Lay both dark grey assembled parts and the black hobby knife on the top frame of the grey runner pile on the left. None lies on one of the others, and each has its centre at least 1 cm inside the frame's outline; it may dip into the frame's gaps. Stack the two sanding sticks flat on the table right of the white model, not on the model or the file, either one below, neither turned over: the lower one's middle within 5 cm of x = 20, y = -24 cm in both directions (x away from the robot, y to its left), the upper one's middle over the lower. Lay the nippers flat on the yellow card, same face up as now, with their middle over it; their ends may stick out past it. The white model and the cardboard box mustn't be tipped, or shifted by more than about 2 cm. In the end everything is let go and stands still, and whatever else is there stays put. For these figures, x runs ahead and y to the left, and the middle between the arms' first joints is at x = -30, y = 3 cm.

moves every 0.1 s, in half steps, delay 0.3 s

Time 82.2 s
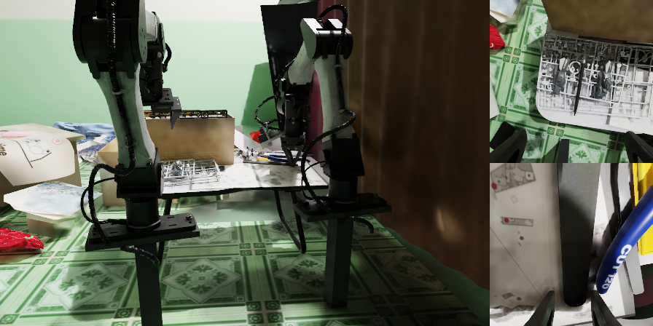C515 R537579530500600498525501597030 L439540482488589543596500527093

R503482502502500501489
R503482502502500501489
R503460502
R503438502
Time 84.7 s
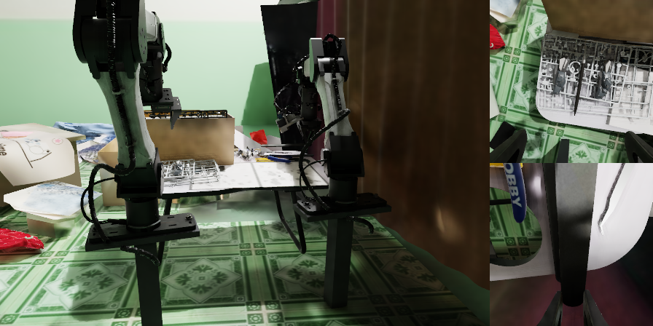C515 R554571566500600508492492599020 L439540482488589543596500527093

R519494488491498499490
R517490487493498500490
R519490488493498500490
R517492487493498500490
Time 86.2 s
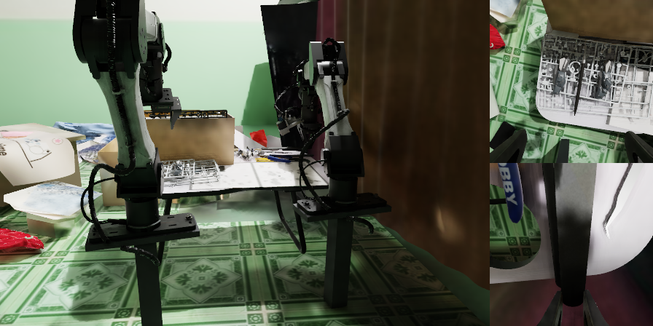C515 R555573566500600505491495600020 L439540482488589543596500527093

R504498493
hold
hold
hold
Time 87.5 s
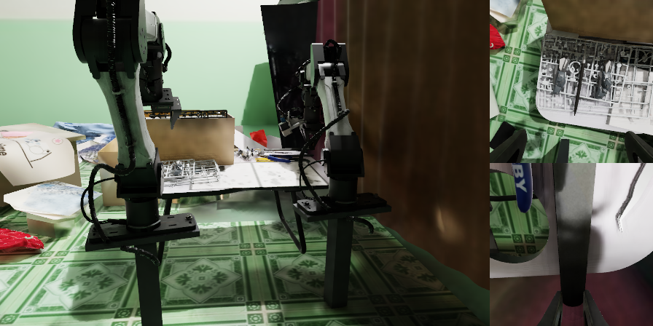C515 R557574564500600500491500600020 L439540482488589543596500527093

R498516496
R499518494494500501490
R499520494
R499520494
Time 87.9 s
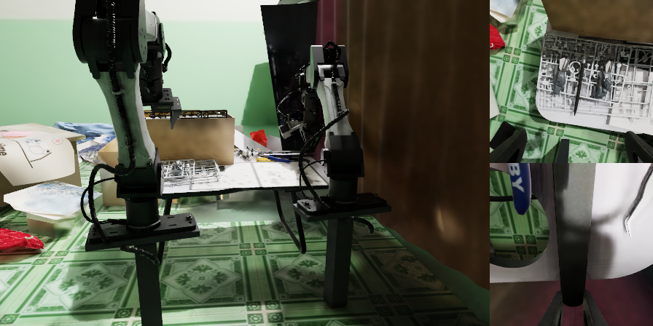C515 R557577564500600498491502600020 L439540482488589543596500527093

R499518494496500500490
R500520493
R500522493494500501490
R500520493
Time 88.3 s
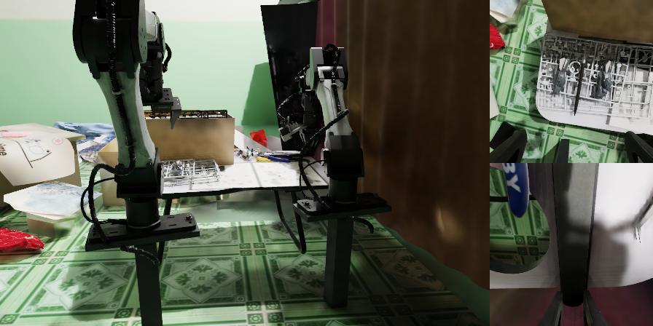C515 R556579563500600497491503600020 L439540482488589543596500527093

R499520494
R500500500500500500490
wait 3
R500502500500500500514
R500502500500500500513
R500502500500500500510
hold
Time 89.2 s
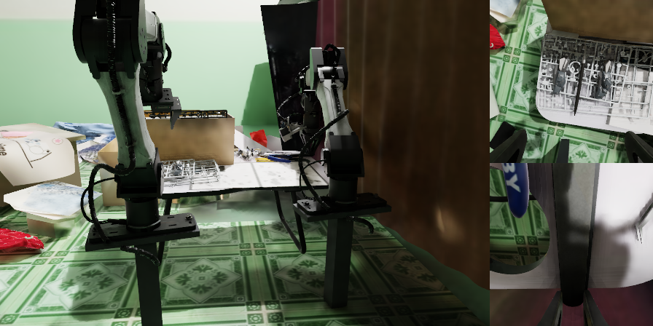C515 R557579563500600496491504599022 L439540482488589543596500527093

hold
hold
R499482502
R499460502
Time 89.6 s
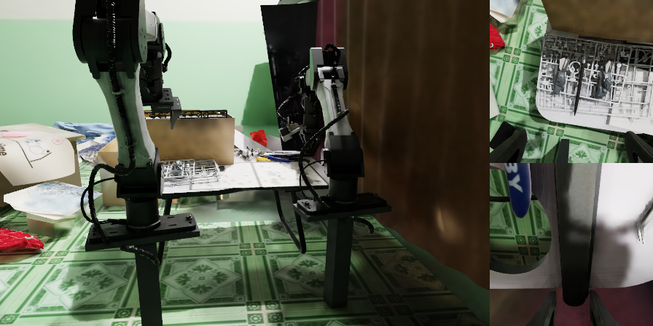C515 R557579563500600496491504599033 L439540482488589543596500527093

R496426495502502501500
R493402484500506504500
R484402457497518512516
R475402442499530521516
R466402427504540528521
R460394425508546533513
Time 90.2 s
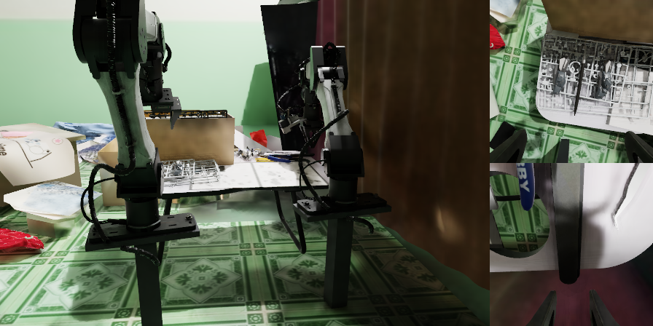C515 R557571565500600498491502600036 L439540482488589543596500527093

R454392434514548535519
R450398445517550537513
R449408449517550537520
R450410455517550537513
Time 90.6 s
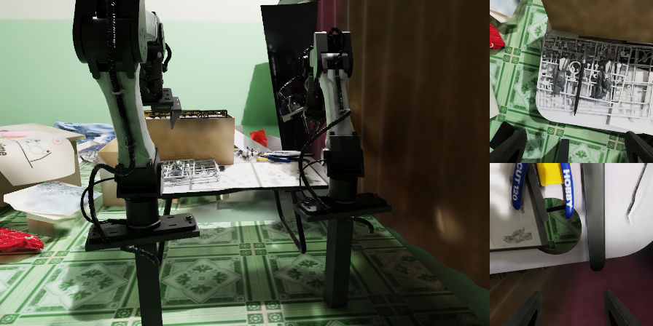C515 R554560553491600496506505600064 L439540482488589543596500527093

R456418465519544533514
R459426472519540531508
R467444489516528524505
R475460503514520518500
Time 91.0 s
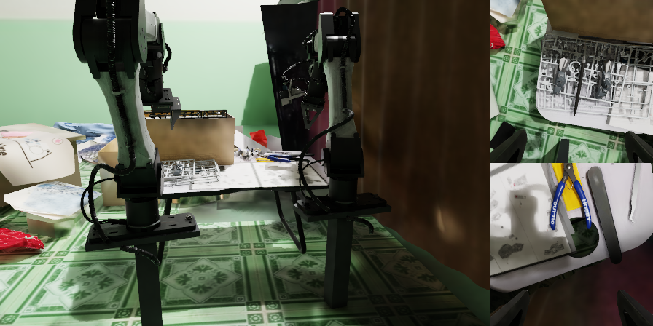C515 R549549543479598502527504596088 L439540482488589543596500527093

R482472510512512515500
R485476509513510513500
R486476508511508512500
R486476508513506510500
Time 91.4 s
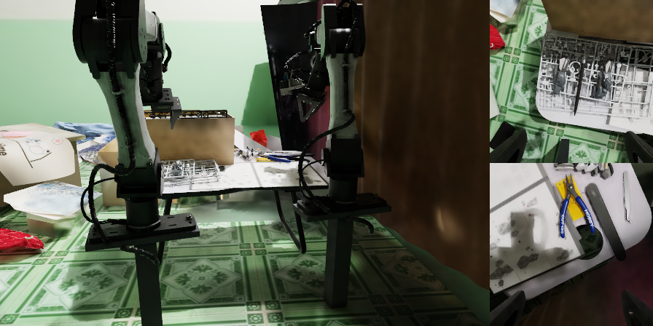C515 R547544539473596507538504593094 L439540482488589543596500527093

R486476508513506510500
R486476508513506510500
R486476508513506510500
R486476508513504510500
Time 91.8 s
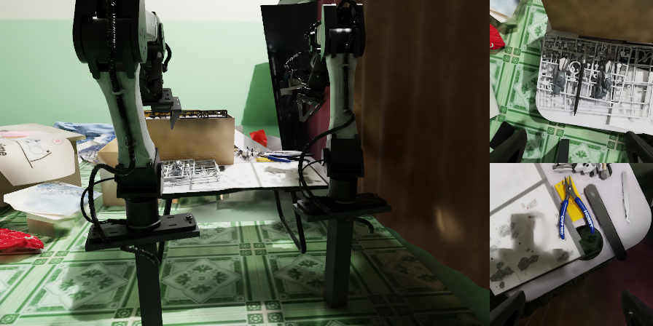C515 R546544539473596507539504592094 L439540482488589543596500527093

R486476508513504510500
R486474508513504510500
R486476508513504510500
R486476508513504510500
R486474508513504510500
R486474508513504510500
R486476508513504510500
R486476508513504510500
R486476508513504510500
R486474508513504510500
R486476508513504510500
R489476507512504507500
R490478505512504507500
R491478504510504506500
R491478504510504506500
R491478504510504506500
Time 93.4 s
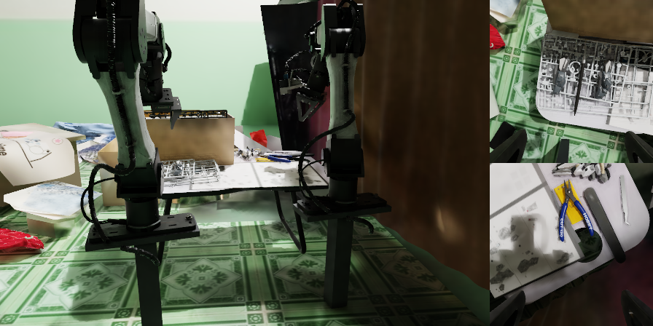C515 R546544540472596508539504592094 L439540482488589543596500527093

R491478504510504506500
R491478504510504506500
R491478504510504506500
R491478504510504506500
R492480505508502505500
R495488504507502504500
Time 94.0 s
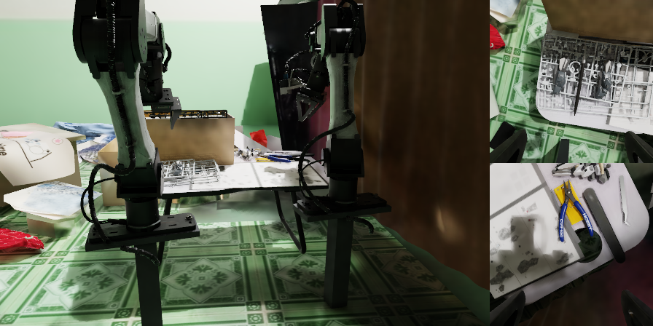C515 R546544540471595509539504592094 L439540482488589543596500527093

R498498503
hold
hold
hold
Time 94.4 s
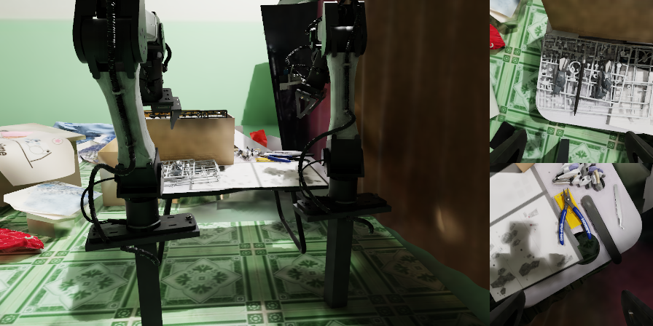C515 R545541540469594512540501592094 L439540482488589543596500527093

hold
hold
hold
hold
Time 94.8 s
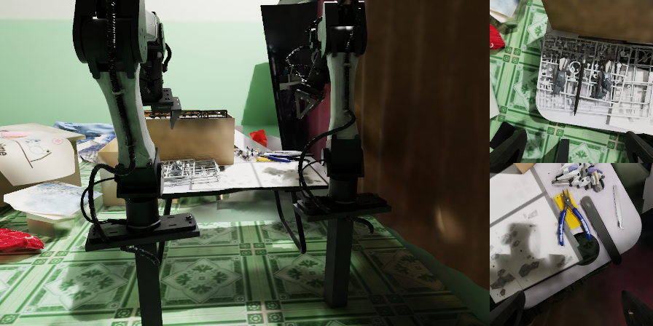C515 R545541540469594513540501591094 L439540482488589543596500527093

done
